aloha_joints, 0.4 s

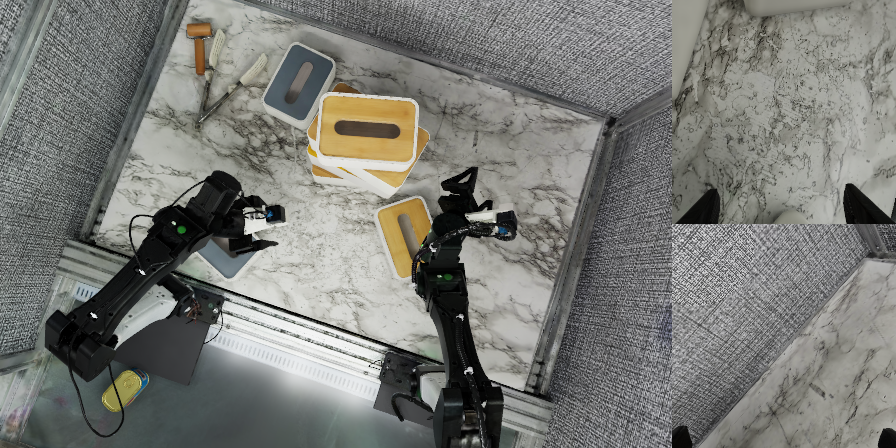R joints 20 85 47 17 36 54, 430 -257 208, 91 -31 -29, -42 -65 -63, 93. L joints -19 66 49 -45 31 36, 221 133 157, 20 -62 -76, -91 -41 9, 65. Camera 167 -29 1199, 10 3 -99, 31 -95 0
[-0.337, 1.144, 0.847, -0.779, 0.540, 0.624, 0.70, 0.353, 1.480, 0.813, 0.305, 0.634, 0.946, 0.99]

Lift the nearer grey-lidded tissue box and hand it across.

[-0.251, 1.238, 0.910, -1.015, 0.543, 1.148, 0.68, 0.387, 1.513, 0.743, 0.483, 0.745, 1.060, 1.00]
